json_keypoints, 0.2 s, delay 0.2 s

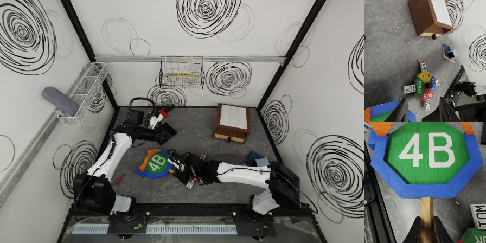R 166 80 114, 22 66 -71, 86 -47 -17, 16. L 309 129 237, 26 -80 -55, -44 -60 67, 45. Camera -137 52 894, 64 -1 -77, 0 -100 1
{"right": {"points": [139.2, 0.7, 199.3, 150.3, 88.9, 116.8, 181.2, 71.9, 110.5]}, "left": {"points": [277.9, 224.2, 303.2, 294.7, 109.3, 259.0, 322.8, 148.1, 215.8]}}

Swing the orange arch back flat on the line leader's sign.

{"right": {"points": [139.6, 94.2, 139.6, 181.3, 165.8, 52.3, 197.1, 153.6, 52.1]}, "left": {"points": [257.4, 243.3, 300.7, 292.4, 155.4, 220.0, 285.3, 209.7, 184.2]}}
